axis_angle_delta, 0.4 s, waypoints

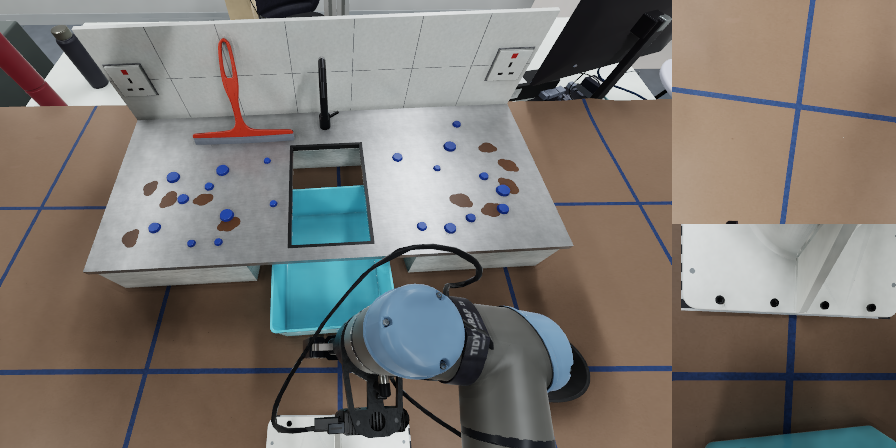R 226 -13 126, 8 18 -98, -3 98 17, 87. L 509 784 238, 2 3 -100, 10 -99 -2, 87. Camera 154 -2 700, 49 0 -87, -2 -100 -1

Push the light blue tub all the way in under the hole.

right position: 0.0 -0.1 -3.3; rotation: -0.86 0.45 -0.24 0.1
left position: 0.9 -2.1 0.3; rotation: 0.13 0.00 -0.99 6.9
